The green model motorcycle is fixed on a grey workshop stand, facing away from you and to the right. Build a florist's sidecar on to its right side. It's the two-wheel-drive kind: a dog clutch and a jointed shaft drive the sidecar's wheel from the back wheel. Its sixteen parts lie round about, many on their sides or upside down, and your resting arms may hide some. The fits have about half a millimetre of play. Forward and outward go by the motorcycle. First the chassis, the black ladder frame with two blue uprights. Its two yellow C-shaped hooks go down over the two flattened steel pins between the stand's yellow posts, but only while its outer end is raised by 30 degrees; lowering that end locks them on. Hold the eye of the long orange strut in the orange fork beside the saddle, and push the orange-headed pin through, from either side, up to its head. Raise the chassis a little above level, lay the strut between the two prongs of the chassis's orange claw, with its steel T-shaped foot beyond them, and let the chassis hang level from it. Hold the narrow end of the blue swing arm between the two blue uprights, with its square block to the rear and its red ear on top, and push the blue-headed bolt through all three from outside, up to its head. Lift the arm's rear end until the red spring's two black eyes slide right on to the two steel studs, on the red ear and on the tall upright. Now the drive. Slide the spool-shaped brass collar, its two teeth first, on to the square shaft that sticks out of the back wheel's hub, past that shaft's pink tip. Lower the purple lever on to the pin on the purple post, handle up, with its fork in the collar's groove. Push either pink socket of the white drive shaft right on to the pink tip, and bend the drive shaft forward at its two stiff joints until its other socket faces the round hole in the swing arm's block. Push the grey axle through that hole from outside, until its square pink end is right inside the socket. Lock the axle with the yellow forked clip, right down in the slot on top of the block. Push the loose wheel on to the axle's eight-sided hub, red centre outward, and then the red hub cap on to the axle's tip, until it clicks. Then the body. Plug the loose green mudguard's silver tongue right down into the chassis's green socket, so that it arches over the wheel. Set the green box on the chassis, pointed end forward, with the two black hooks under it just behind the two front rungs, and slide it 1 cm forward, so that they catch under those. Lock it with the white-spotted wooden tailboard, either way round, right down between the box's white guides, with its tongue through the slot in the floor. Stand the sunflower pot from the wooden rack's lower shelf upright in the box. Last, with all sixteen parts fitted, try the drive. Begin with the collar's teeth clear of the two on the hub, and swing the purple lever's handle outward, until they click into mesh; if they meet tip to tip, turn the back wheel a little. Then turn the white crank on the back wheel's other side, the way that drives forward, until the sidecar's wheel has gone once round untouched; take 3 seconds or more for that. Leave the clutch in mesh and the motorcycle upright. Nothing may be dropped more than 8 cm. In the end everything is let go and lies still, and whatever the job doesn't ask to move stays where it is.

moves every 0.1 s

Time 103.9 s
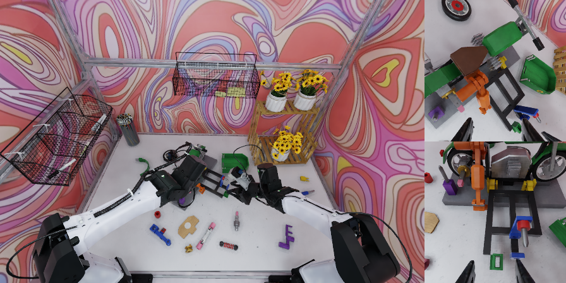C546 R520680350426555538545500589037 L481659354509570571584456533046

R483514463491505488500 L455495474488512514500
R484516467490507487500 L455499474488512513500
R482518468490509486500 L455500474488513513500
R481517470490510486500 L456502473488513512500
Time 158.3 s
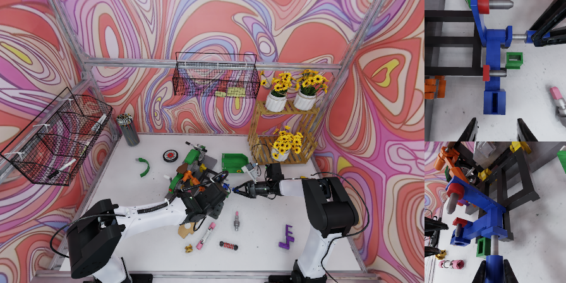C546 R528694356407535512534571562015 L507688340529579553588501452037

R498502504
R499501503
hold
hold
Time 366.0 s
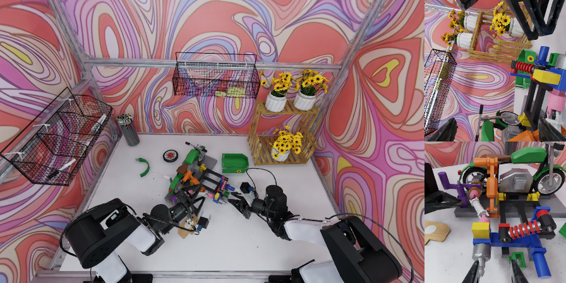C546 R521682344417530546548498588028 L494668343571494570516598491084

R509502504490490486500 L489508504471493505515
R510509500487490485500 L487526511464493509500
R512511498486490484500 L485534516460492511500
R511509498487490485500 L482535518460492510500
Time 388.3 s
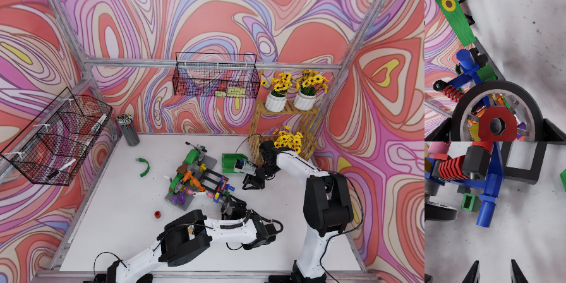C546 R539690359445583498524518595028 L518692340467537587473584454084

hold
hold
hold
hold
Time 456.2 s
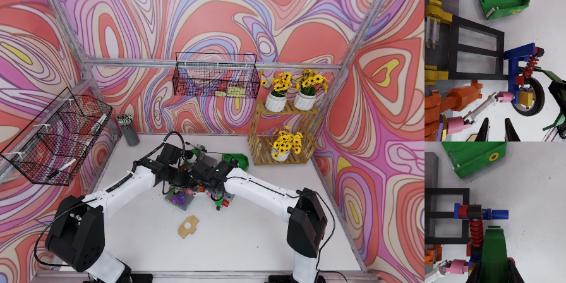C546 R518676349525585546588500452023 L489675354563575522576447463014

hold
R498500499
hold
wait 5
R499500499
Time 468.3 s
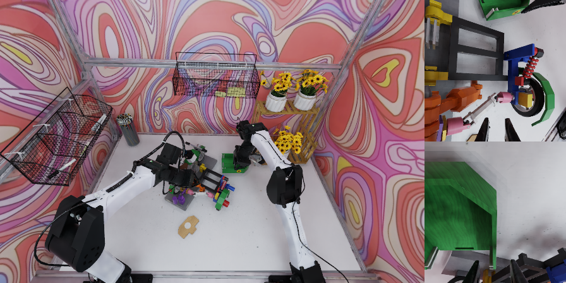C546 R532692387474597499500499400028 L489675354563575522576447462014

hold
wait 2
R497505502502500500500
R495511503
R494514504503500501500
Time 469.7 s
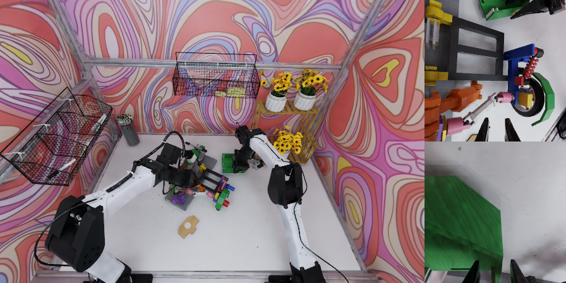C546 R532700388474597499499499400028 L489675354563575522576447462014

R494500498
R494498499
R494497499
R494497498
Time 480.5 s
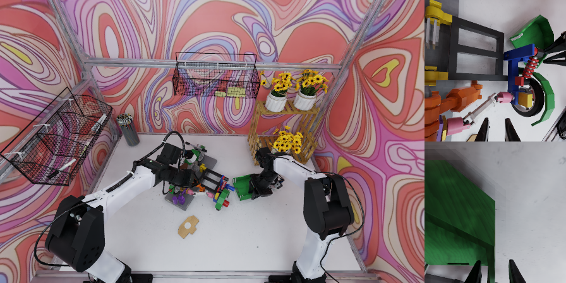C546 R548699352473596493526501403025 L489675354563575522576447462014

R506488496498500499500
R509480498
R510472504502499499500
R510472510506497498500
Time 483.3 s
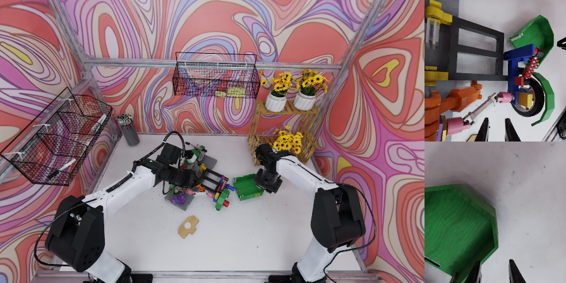C546 R561691356508599513581501441025 L489675354563575522576447462014

R503497511509491494500
R502496512509491495500
R502496513509491495500
R503498512507494496500
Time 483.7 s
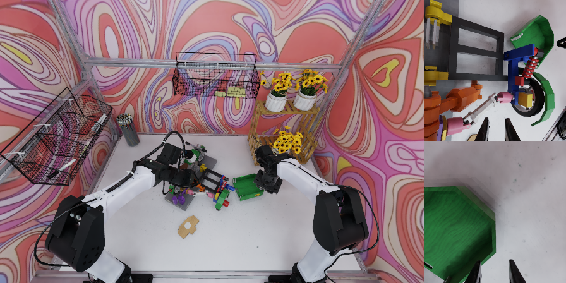C546 R562691356511598518586500449025 L489675354563575522576447462014

R504500511506496497500
R505502509505498498500
R505502508504499499500
R504499509504500499500
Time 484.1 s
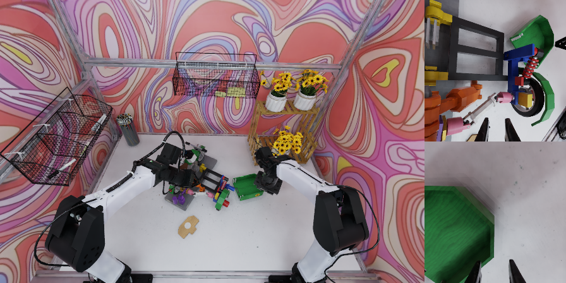C546 R563693356512598519587499452025 L489675354563575522576447462014

R502497510505500499500
R502496510505501500500
R503497509505501500500
R503497509504501499500
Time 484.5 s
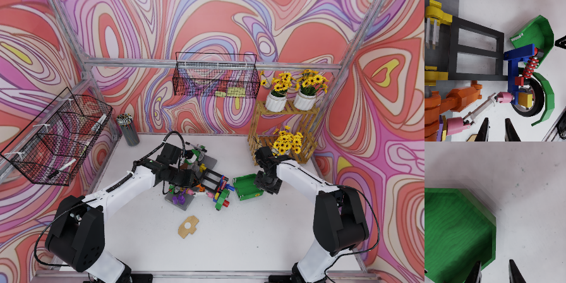C546 R563693357512597520588499452025 L489675354563575522576447462014

R503497507504501499500
R502497505
R501498504
R501499502
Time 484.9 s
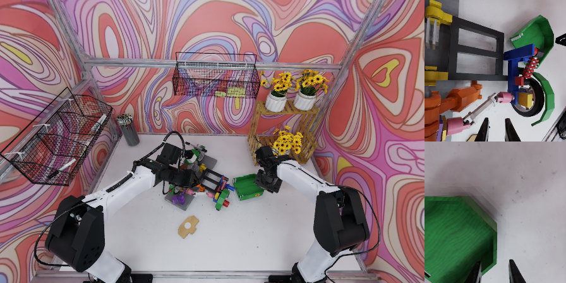C546 R563692359512597523587500451025 L489675354563575522576447462014

hold
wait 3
R500506503
R500510506501500501500
R501514508
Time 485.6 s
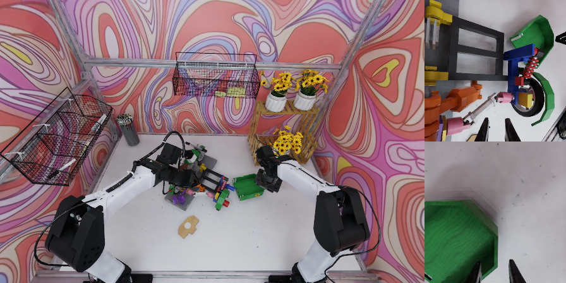C546 R564692360512596525587501451025 L489675354563575522576447462014

R501516507
R500517507
R498516505
R499517501
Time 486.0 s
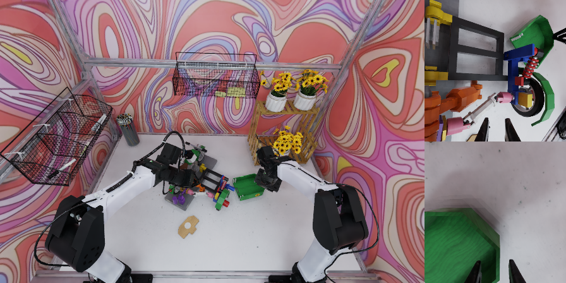C546 R564694362512596526587503451025 L489675354563575522576447462014

R500517498496500500500
R501518496496500500500
R501518496495500500500
R500516496496500500500
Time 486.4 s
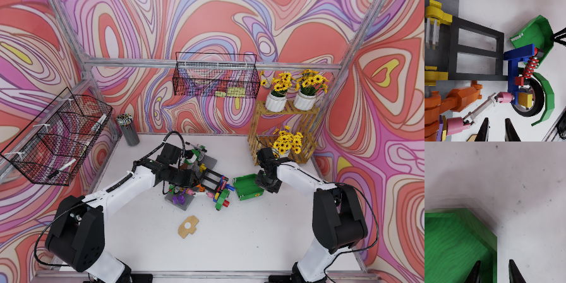C546 R565696361512596526587502450025 L489675354563575522576447462014

R499514498496500500500
R499512498497499500500
R499511498497499500500
R499511498497499500500
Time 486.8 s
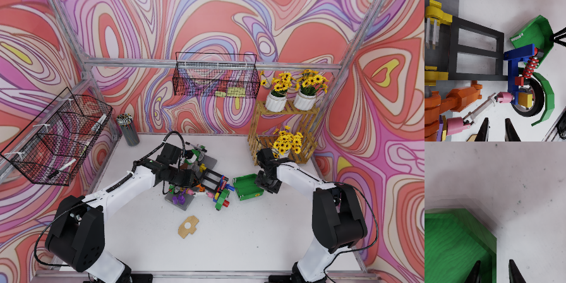C546 R565697361513596525587502450025 L489675354563575522576447462014

R499510498497500500500
R499509498497500500500
R499506498
R498503499
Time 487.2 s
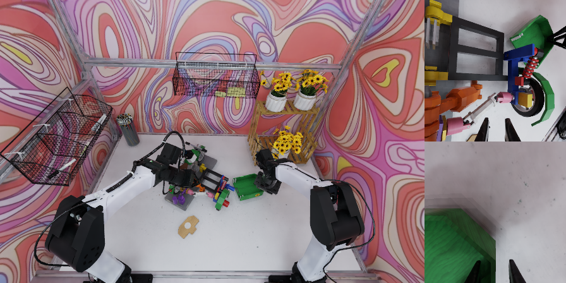C546 R565699361513596523587500450025 L489675354563575522576447462014

hold
hold
R499500500499500501474
R499500500499500501474
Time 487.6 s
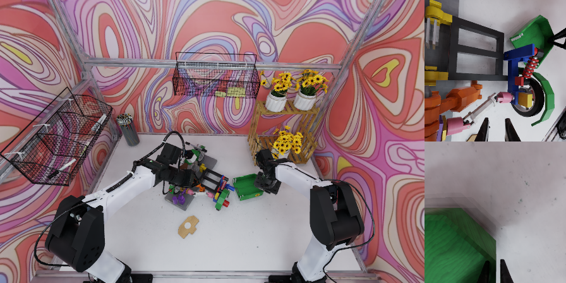C546 R565699361513597523587500451006 L489675354563575522576447462014

R499500500500500500491
hold
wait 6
R501490497498499500497
R501481494497499500497
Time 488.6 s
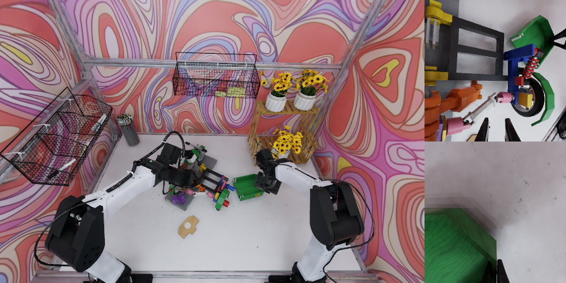C546 R565699360513597521587499451004 L489675354563575522576447462014

R499469501499496501497
R496459509503492503497
R495453515505490504497
R495451516506489504497
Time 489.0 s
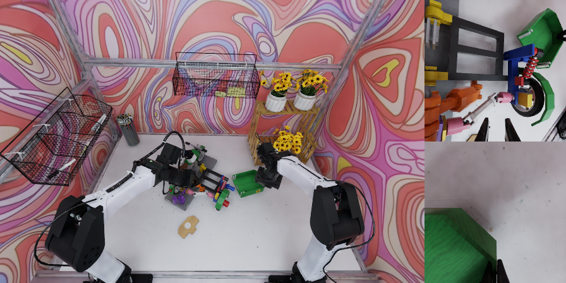C546 R564690363510597521590501456004 L489675354563575522576447462014

R494450517507488505497
R492451517507487505497
R490454520508487505497
R488456523509488505497
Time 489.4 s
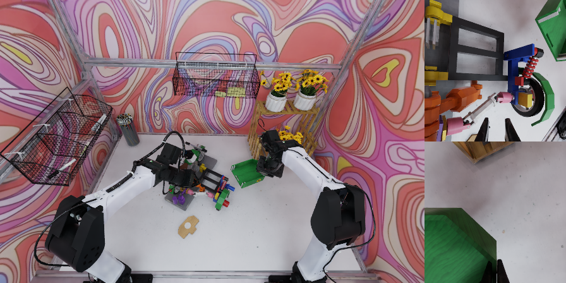C546 R562677370502596529594508466004 L489675354563575522576447462014

R483467527509487504497
R480477529508486503497
R476487531507485501497
R473489532507485500497
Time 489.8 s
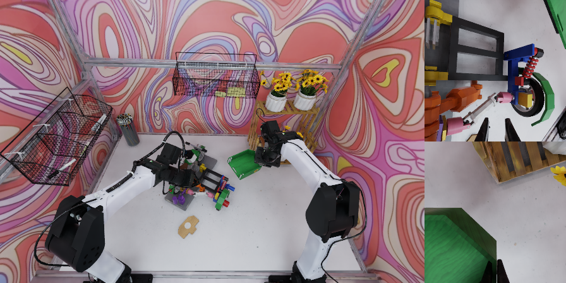C546 R558672378497594534596512475004 L489675354563575522576447462014

R468488532506483500497
R465486532506481501497
R465489530505480502497
R465494527504480502497
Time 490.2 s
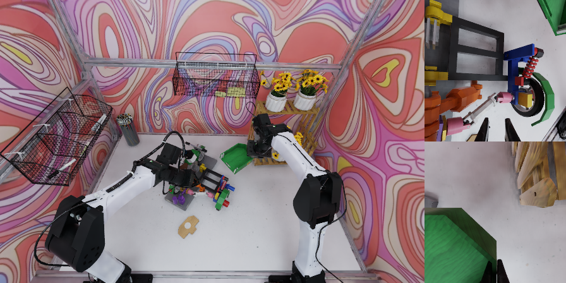C546 R549672390492593537599512493004 L489675354563575522576447462014

R466500521503480502497
R466502517503480502497
R469502513503483502497
R472499513504486503497
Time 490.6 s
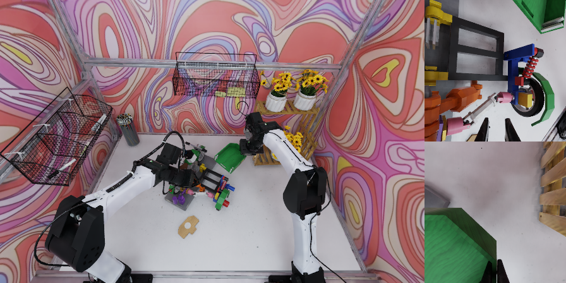C546 R542676395485593535599513508004 L489675354563575522576447462014

R475498512504488503497
R476499512504489503497
R476500512504489503497
R476501512504489504497
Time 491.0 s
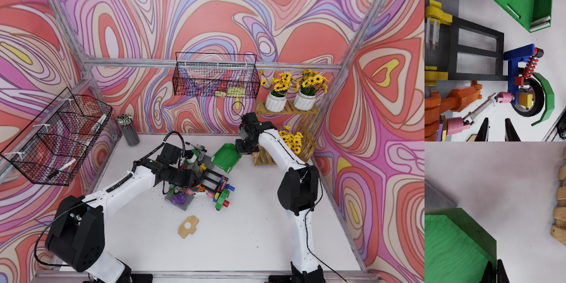C546 R537679399482592534598513517004 L489675354563575522576447462014

R480498508504491503497
R481496508504492503497
R481495509504493503497
R480495509504493504497
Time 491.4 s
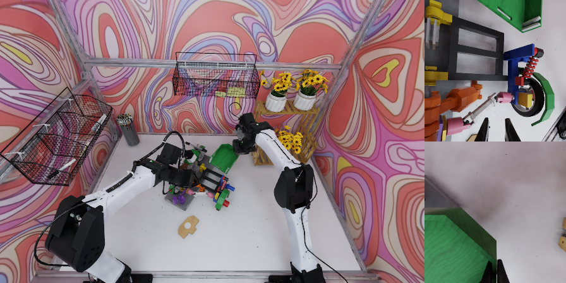C546 R534681401479592533597514522004 L489675354563575522576447462014

R483496506503494503497
R485496504503494503497
R485495505504495503497
R484494506504495503497
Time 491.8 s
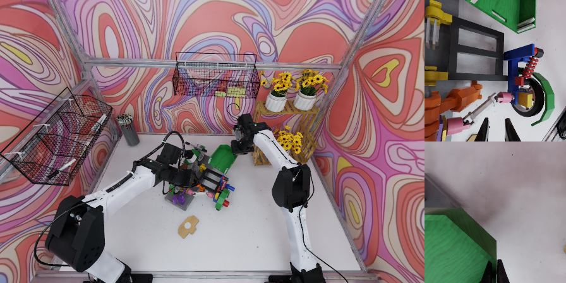C546 R533683402478592532596514524004 L489675354563575522576447462014

R483496508504495503497
R484496508504495503497
R486494505504496503497
R488491504504496503497
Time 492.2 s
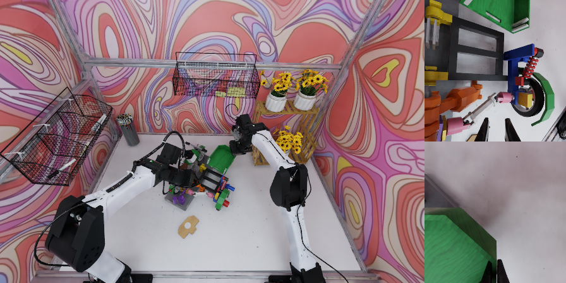C546 R531685403477592532596515526004 L489675354563575522576447462014

R489489504504497503497
R489489504504497503497
R489489504504497503497
R490491503503497503497
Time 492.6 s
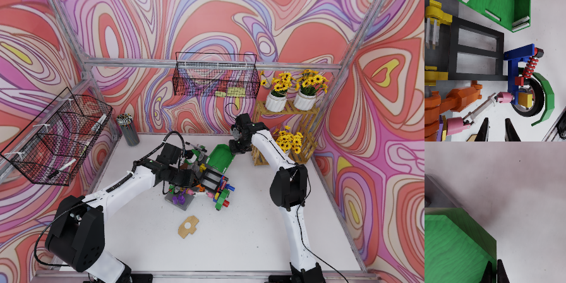C546 R530683403476591533595515528004 L489675354563575522576447462014

R493494502502498502497
R497497502
R500500502
hold
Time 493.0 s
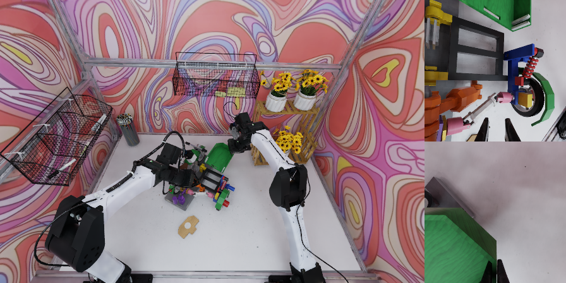C546 R528682404474590534594516529004 L489675354563575522576447462014

hold
R501502501
hold
hold
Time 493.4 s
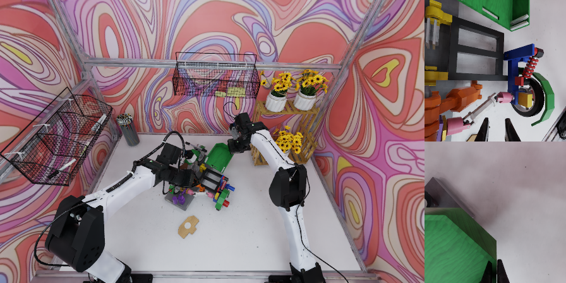C546 R528683404474590534594516529004 L489675354563575522576447462014

hold
R501498500
R501498500
R501498500
R501498499
hold
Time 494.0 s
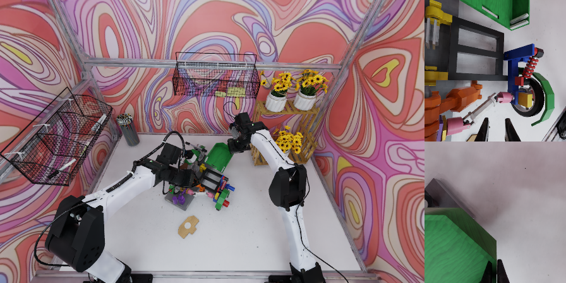C546 R528682404474590534594516529004 L489675354563575522576447462014

R502500499
R502501499
R499500495499501498497
R496501491499501497497
R493501487498501496497
R490502484498501495497
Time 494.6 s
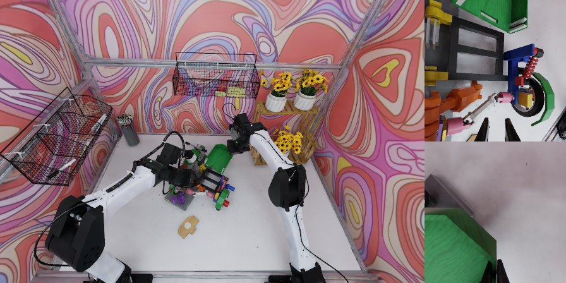C546 R527683403476591533594515529004 L489675354563575522576447462014

R490499482498501495497
R492498481498501495497
R495494481498502495497
R497490481499502495497
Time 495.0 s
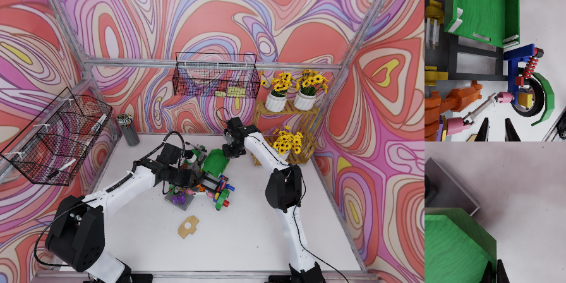C546 R523687398479594529595512530004 L489675354563575522576447462014

R497487481500502495497
R496487479500502495497
R496487480500502495497
R496487480500502495497
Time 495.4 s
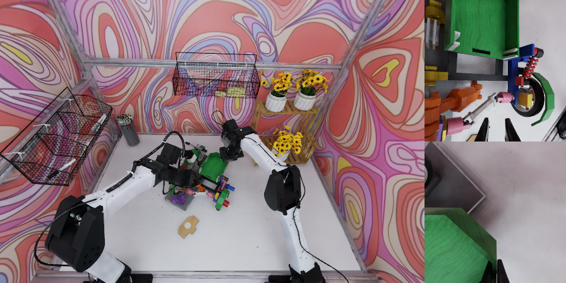C546 R521687394483595527595508530004 L489675354563575522576447462015

R496487480500502495497
R497488481500502496497
R499487485501502497497
R500487487501502498497
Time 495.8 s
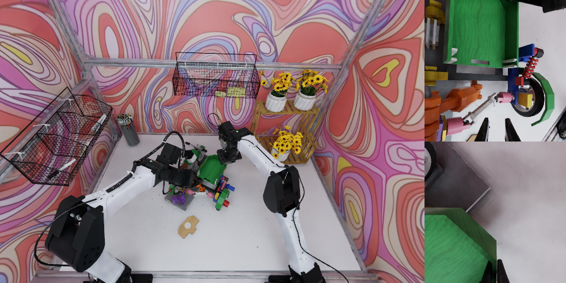C546 R519687390488596526595504530004 L489675354563575522576447462015

R499489487
R499489487500501498497
R499490486
R499490486
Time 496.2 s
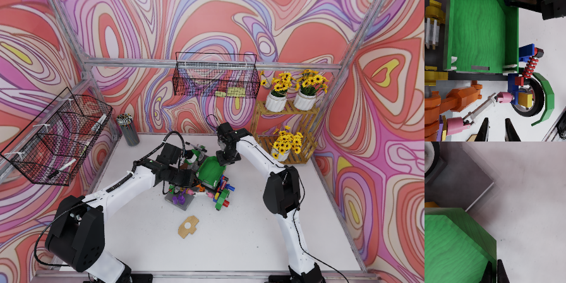C546 R518687388488596525595504530004 L489675354563575522576447462015

R499491485500501498497
R500490489
R501490492
R502490493
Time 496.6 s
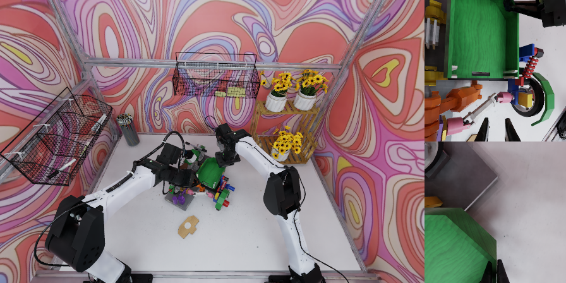C546 R517687386489596524595504530004 L489675354563575522576447462015

R503490494
R503490494
R503490494
R502491494
R501492496
R500495499
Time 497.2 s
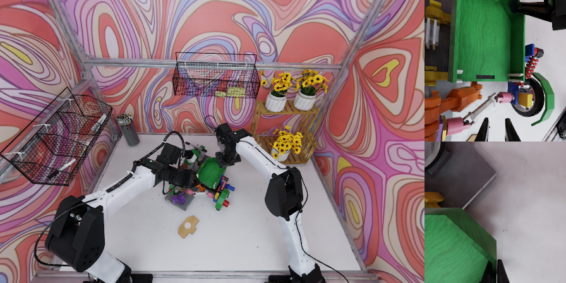C546 R518685384490596525596503529004 L489675354563575522576447462015

hold
R501502501
R500502501
R500502501
R500502501
R500502501
R500502501
R500502501
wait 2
R500502500
R500502500501500499497
R501503498
R501503497
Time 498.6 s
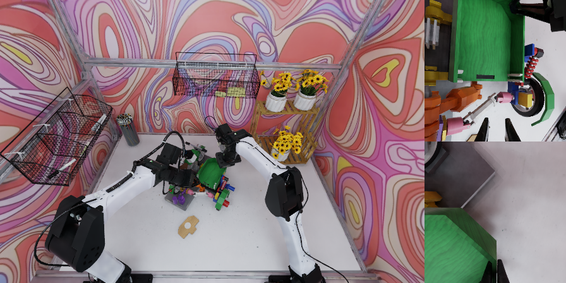C546 R519687384491597524596501529004 L489675354563575522576447462015

R500500497
R498494499
R499493498
R499492497
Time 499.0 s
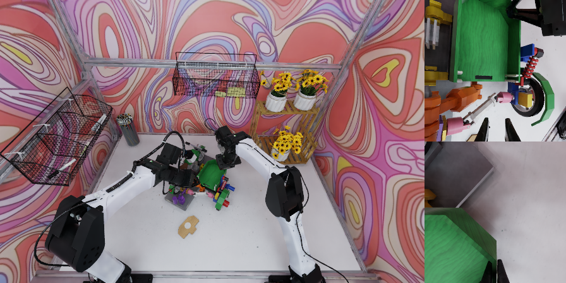C546 R519689383492597524596501528004 L489675354563575522576447462015

R499492497
R499492497
R499492497
R499492498
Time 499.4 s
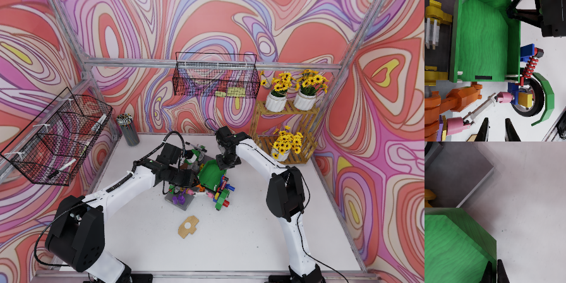C546 R519689383491596525596501528004 L489675354563575522576447462015

R499491498
R499492498
R500494498
R500497498
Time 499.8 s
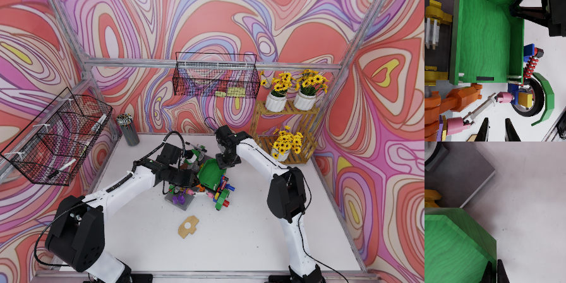C546 R518686383491596527596501529004 L489675354563575522576447462015

hold
R501503499
R501503499
R500502500
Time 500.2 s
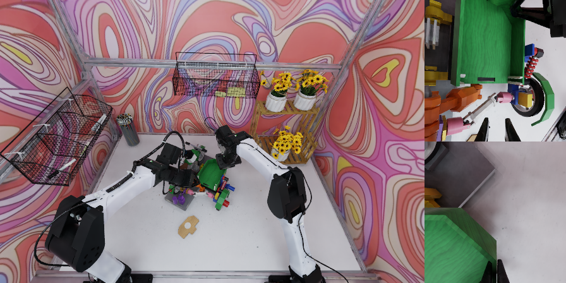C546 R519686383491596526596501529004 L489675354563575522576447462015

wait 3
R500502501
R499502501
R499503501
R499504501
R499504501
R499505501
R499506501
R499506501
R499507501
R499507501
R499508501
R499508501
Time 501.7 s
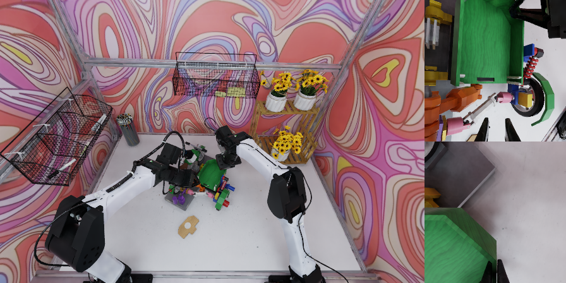C546 R519687383491596526596501529004 L489675354563575522576447462015

R499509501
R499508501
R499507501
R499506501
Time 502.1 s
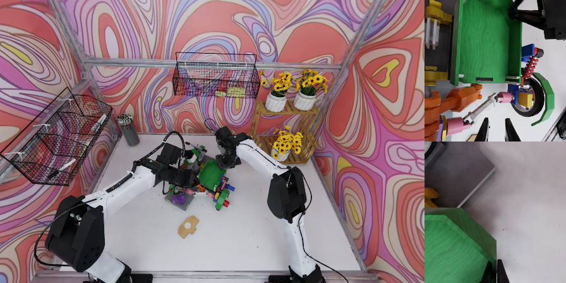C546 R518688383491596526596501529004 L489675354563575522576447462015

R500505501
R500505500
R500504500
R500503500
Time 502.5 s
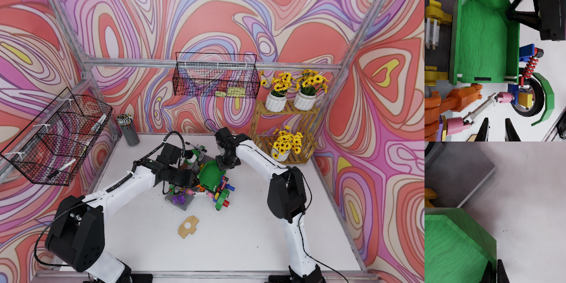C546 R518689383491596526596501529004 L489675354563575522576447462015

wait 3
R500502500
R499503501
R499504501
R499505500
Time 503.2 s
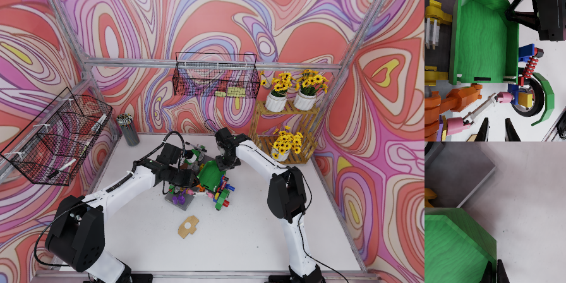C546 R518689383491596526596501529004 L489675354563575522576447462015

R499506500
R499506500
R500505500
R500505500
